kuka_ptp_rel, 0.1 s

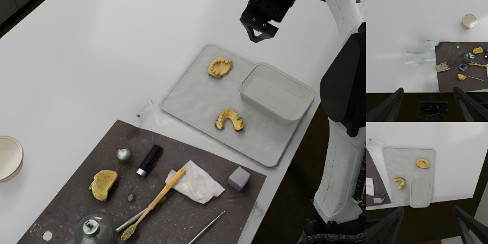R joints -44 111 119 -85 0 -45, 291 -497 222, 15 -15 -98, 2 -99 15, 93. L joints 14 77 99 -85 6 11, 271 271 314, 47 2 -88, 4 -100 0, 94. Camera 119 76 776, 28 -44 -85, -84 -53 0

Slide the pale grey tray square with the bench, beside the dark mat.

END
